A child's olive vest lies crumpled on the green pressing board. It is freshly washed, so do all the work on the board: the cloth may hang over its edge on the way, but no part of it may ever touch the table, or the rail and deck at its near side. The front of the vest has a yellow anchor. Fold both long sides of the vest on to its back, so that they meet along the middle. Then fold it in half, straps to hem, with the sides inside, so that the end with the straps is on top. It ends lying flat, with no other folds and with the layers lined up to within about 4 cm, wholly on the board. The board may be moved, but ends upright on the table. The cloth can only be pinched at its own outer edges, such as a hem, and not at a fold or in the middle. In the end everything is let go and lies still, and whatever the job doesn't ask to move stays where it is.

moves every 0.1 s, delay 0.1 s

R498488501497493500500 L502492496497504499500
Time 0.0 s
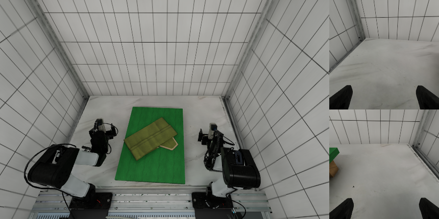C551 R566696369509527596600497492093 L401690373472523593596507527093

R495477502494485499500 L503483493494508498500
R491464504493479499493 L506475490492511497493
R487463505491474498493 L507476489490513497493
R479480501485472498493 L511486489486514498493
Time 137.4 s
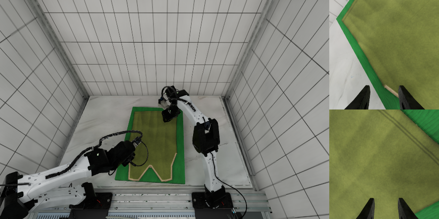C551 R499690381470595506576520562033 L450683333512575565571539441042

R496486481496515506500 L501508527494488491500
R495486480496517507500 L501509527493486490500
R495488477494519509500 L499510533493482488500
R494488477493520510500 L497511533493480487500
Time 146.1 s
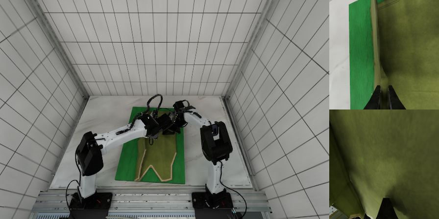C551 R494698362434575488575566499000 L471683359472580553592538490012

R503506497499500497500 L516493505509498503532
R504506497499501497500 L511488504508497497532
R504506497499501497500 L510484505507497494523
R504506498499501497500 L508481506508498494500
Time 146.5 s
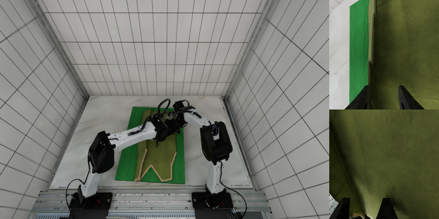C551 R494698362434575489575566499000 L474686359464576554588547492042

R504506497498501497500 L508481506508499495500
R504506497498501497500 L508480506508499495500
R507487497499502495514 L509468499507499493500
R509468497500503494506 L509458490505498492500
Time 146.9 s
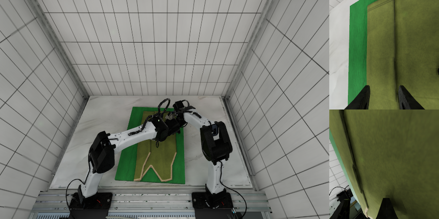C551 R494698362434575489575566500001 L475685359465576554589545493042

R517463496504506489505 L497464489499497488500
R524461496509509488500 L484474490494496484500
R524459498514509489506 L475484492490495480495
R523460499517510490505 L474491495488495477495
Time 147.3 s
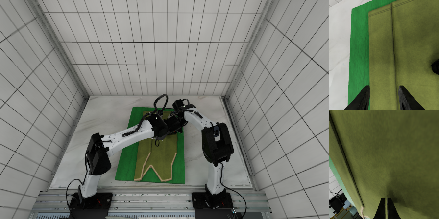C551 R500696360447584492585553497006 L476677356473580553594535495041

R520467500519509490507 L480498497488496474495
R518473500519509490505 L486505496488499473500
R517474503521508491508 L491511494488501473500
R516473506523508491505 L494513495488502472500
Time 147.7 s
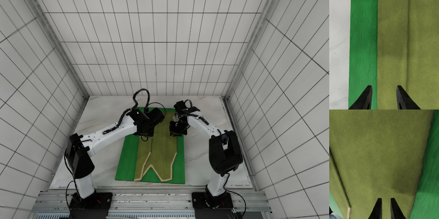C551 R508694357464593505593536497014 L466678354486591539599515500036

R514473508524507492507 L497514497489503471495
R511473509524506493505 L500513498491504471495
R507473510520505497500 L505506499495504477500
R505474510520505497505 L510503500496505476500
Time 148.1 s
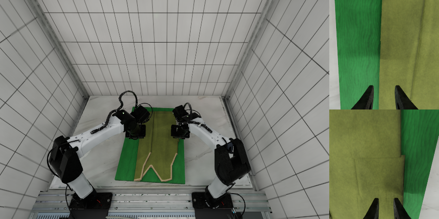C551 R514694355481596522598520500022 L459686351508597524600491504032

R503475510520505496505 L511501501496506476500
R500475508518504498500 L507501501497505479500
R499476509520504498506 L507499501497505478495
R500477510521504497505 L510497500497506477495
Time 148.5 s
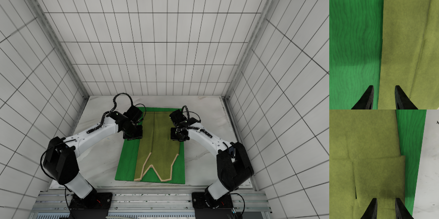C551 R515695355490595531600510501027 L460689351522596518597477504031

R499477509519503499500 L510496500498506479500
R497477511519503499505 L509495501498506480500
R496477513520503500505 L510494500499507479500
R495478512520503500500 L509494500498507479500
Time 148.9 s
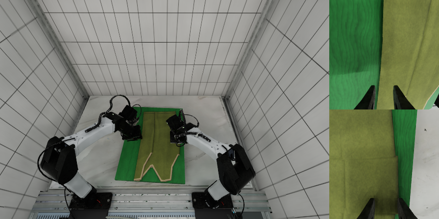C551 R517697355501591541600498502034 L460691350537592510592462505027

R495479511517503503500 L508494501500506483500
R495479511512503505500 L508492501502505487500
R495480509509503507500 L508493501503505491500
R495480507507502508500 L505494501503504493500
